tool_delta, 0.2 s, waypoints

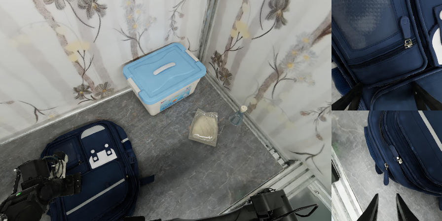R -126 684 -60, -44 90 -1, -4 -1 100, 31. L -371 736 107, -7 94 33, 99 2 15, 85. Camera 787, 0 87 50, 100 0 0

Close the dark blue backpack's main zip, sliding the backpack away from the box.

R501500497500501500499 L488502522498498499499
